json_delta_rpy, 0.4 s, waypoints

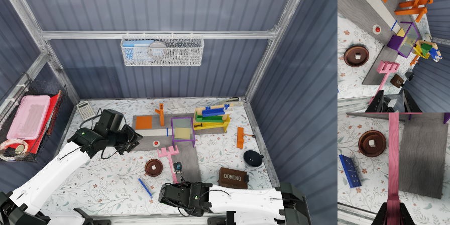R 129 -79 130, 53 18 -83, 22 -97 -7, 14. L 285 81 258, 40 -52 -75, 51 -55 66, 25. Camera -113 -45 925, 63 0 -78, -2 -100 -1

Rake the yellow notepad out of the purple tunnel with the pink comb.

{"right": {"position": {"x": 6.2, "y": -35.0, "z": -37.5}, "rotation": {"roll": 1.9, "pitch": -3.3, "yaw": -7.9}, "grip": 0.00}, "left": {"position": {"x": 0.0, "y": -0.1, "z": 0.2}, "rotation": {"roll": -0.1, "pitch": -0.1, "yaw": 0.0}, "grip": 0.29}}
